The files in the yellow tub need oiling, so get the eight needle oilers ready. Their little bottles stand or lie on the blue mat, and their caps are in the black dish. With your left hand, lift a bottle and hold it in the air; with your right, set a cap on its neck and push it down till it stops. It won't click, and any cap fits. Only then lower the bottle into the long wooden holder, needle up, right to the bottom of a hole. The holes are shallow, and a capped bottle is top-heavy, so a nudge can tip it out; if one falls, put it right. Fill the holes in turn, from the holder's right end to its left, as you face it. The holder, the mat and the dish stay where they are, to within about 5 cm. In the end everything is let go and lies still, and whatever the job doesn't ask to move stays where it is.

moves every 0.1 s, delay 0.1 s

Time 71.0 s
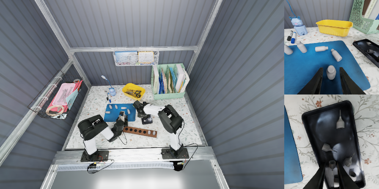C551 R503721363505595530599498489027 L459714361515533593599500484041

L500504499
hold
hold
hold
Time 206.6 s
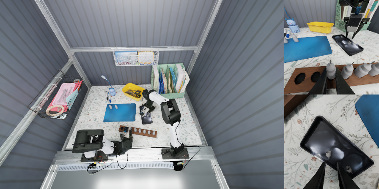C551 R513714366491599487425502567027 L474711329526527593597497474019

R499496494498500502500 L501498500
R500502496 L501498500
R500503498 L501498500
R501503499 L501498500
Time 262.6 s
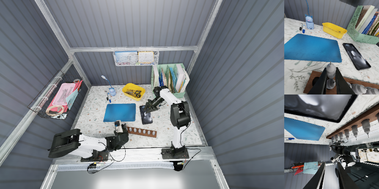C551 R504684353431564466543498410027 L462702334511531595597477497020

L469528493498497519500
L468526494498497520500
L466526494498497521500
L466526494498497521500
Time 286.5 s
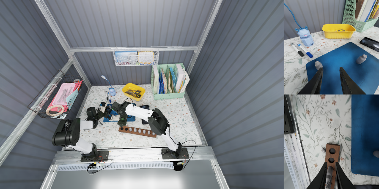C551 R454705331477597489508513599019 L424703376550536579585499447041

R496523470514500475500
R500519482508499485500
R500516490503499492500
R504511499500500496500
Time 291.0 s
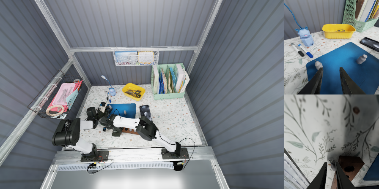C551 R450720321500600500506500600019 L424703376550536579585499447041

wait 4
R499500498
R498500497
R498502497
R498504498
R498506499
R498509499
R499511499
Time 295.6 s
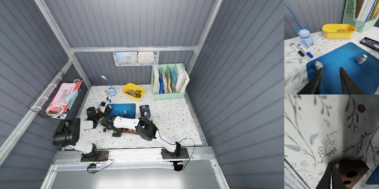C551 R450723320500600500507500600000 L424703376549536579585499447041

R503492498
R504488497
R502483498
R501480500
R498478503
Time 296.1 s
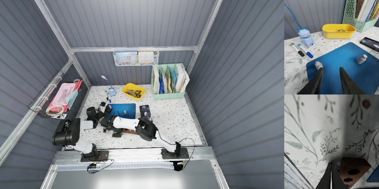C551 R451722319502600500507500600000 L424703376549536579585499447041

R497480503501500502500
R498484503
R500490502
R502493501
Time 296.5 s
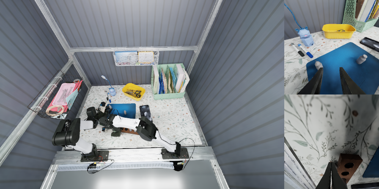C551 R450718320501600500507500600000 L424703376549536579585499447041

R501493502
R500494502
R499493502
R499494502
R499494502
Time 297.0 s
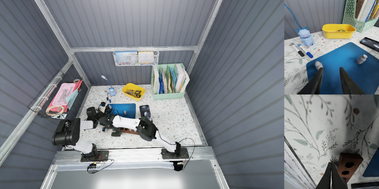C551 R450717320502600500507500600000 L424703376549536579585499447041

R499495502
R499495502
R499495502
R499495502
R500496502
R500496501
R500496501
R500496501
R500496501
R500497500
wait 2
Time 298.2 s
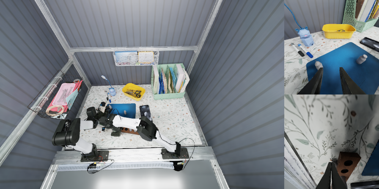C551 R450716320500600500507500600000 L424703376549536579585499447041

R501502500
R501502500
R501502500
R501502500
R500502499
R500504499500503500531
R499506500500507501531
R500508500500509501521
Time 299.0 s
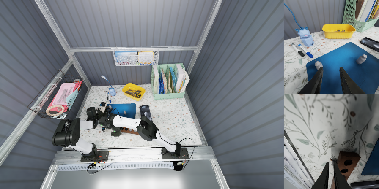C551 R450716320500600500507500600020 L424703376549536579585499447041

R500508499500510501500
R500506499501509501500
R500504499501507501500
R500502500501505501500
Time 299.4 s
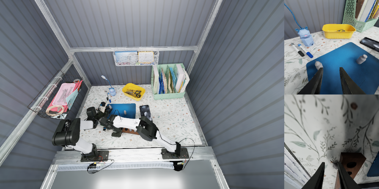C551 R451719319501600500515500599030 L424703376549536579585499447041

R500501499500503501500
hold
hold
hold
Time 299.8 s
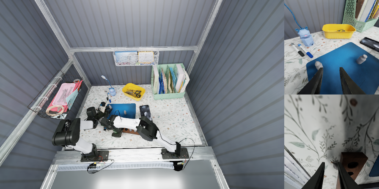C551 R451719319501600500517500599030 L424703376549536579585499447041

hold
hold
hold
R498500499
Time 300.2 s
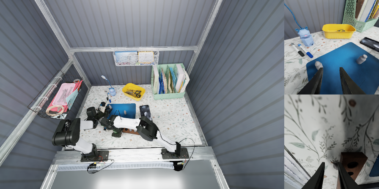C551 R451719319501600500518500598030 L424703376549536579585499447041

R497501499
R497503499501500501500
R496505499
R497508499
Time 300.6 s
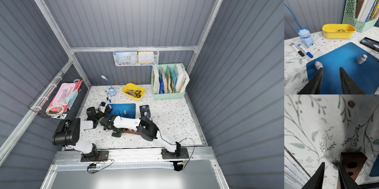C551 R451720319500600500519500598030 L424703376549536579585499447041

R498508498
R499509498
R500508498
R499506498
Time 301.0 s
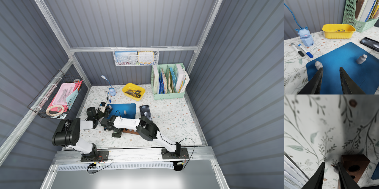C551 R451721319499600501519500598030 L424703376549536579585499447041

R499505498
R500503498
R501503498
R503502497
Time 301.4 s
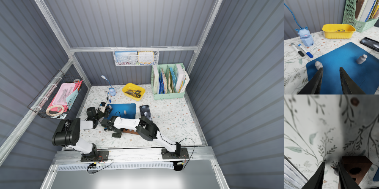C551 R451723319499600501519500598030 L424703376549536579585499447041

R502500497
R503500496
R503500495
R503500494
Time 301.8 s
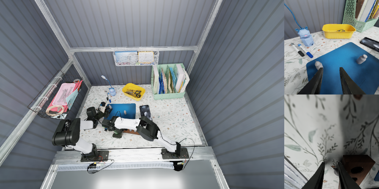C551 R452723319500600501519500598030 L424703376549536579585499447041

R503500493
R502500493
R502501493
R502501493
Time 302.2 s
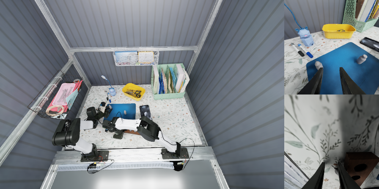C551 R453723317500600500519500598030 L424703376549536579585499447041

R502501493
R502500493
R501500494
R501500494
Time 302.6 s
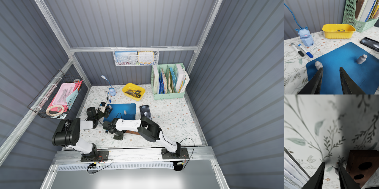C551 R454723315500600500519500598030 L424703376549536579585499447041

R500501495
R500501496500500499500
R500501497
R500501498
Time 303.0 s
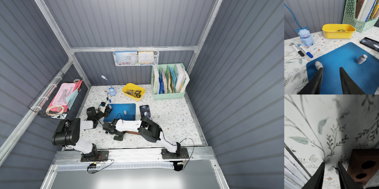C551 R455722314499600500519500598030 L424703376549536579585499447041

R500501498
hold
hold
hold
hold
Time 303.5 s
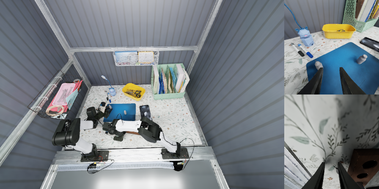C551 R455722313500600500519500598030 L424703376549536579585499447041

hold
hold
hold
R500502501
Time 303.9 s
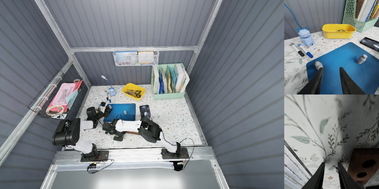C551 R455722313500600501519499598030 L424703376549536579585499447041

R501503500
R501503500
R501503500
R501503500
R501503500
R501503500
R501502500
R501502500
R501502500
R501502500
R501502500
R501502500
R501502500
R501502500
R501502500
R505502501500491496500
R509501501500482493500
R511500503501471490500
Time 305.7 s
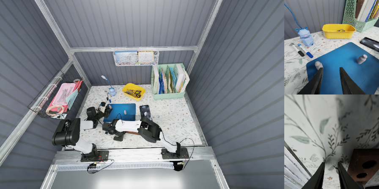C551 R455723313501600501516499599030 L424703376549536579585499447041

R511497504501464488500
R510497505502459487500
R509497504502457486500
R508497503502460487500
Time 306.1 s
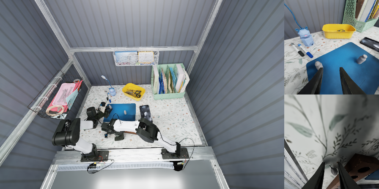C551 R456723315509600504485497599030 L424703376549536579585499447041

R506498502501464488500
R505498500501475491500
R503499499500484494500
R504499498500491496500
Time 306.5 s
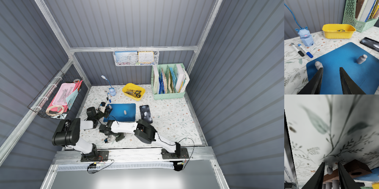C551 R456723316515598510456498590030 L424703376549536579585499447041

R503499498499495497500
R503499498499496497500
R503499498499497497500
R503499498500498498500
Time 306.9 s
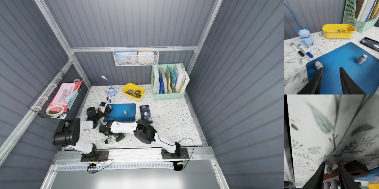C551 R456723316516598510452499588030 L424703376549536579585499447041

R503499498
R503499498
R502499498
R502499499
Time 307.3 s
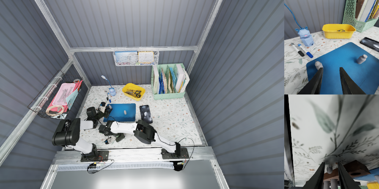C551 R457722316517598511451499587030 L424703376549536579585499447041

hold
hold
hold
R501500500500500500496
R503500499
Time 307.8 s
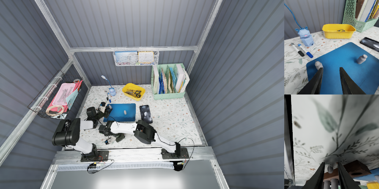C551 R457722315518598511450500587030 L424703376549536579585499447041

R506500500
R508500501
R511500502
R511500504
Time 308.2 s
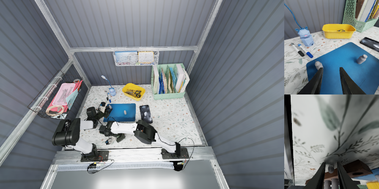C551 R458723315518598511449499586027 L424703376549536579585499447041

R509500505
R508500505
R507500505
R507500506
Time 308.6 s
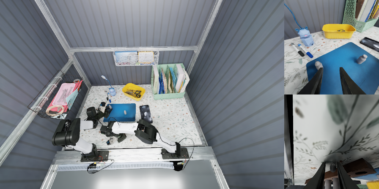C551 R460723315518598512448499586027 L424703376549536579585499447041

R505500505
R505500505
R504500504
R504500504
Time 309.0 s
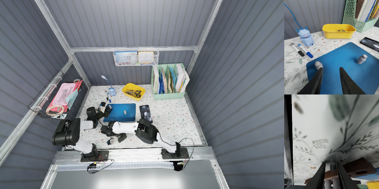C551 R461723316518598512448499585027 L424703376549536579585499447041

R504500504
R504500504
R503500504
R502500503
R501500502
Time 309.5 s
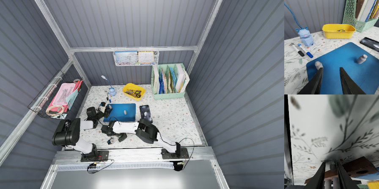C551 R461723316518598512449499586027 L424703376549536579585499447041

hold
hold
hold
hold
R499500499499500500483
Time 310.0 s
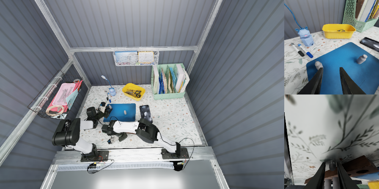C551 R462723317518598511449499586027 L424703376549536579585499447041

R499500499499500500483
R499500499499500500490
R499500498499500500495
R499500498499500500495
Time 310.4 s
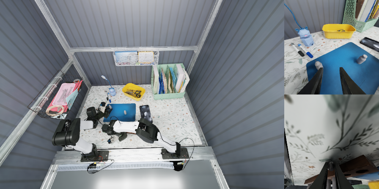C551 R462723317518598511450499586015 L424703376549536579585499447041

R499500498499500500495
R499498498499500500505
R499496497
R499490497
R498485497
R496477498
R495472498
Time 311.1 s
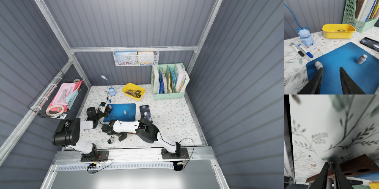C551 R462721316519598509450501587015 L424703376549536579585499447041

R496470498
R498471497
R500475496
R500479496
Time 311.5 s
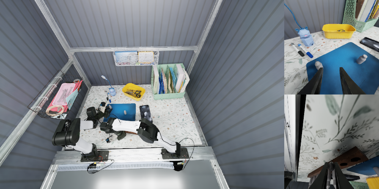C551 R461715316518598509450501587015 L424703376549536579585499447041

R500485497
R499488498
R497490499
R497491499502500502500
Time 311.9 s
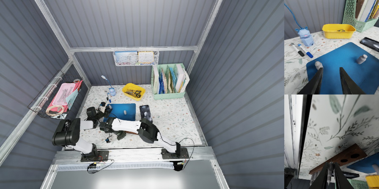C551 R462712316519598509450502586015 L424703376549536579585499447041

R497491499503500502500
R496491499503500502500
R497491499502500502500
R497491501502500502500
R499493502
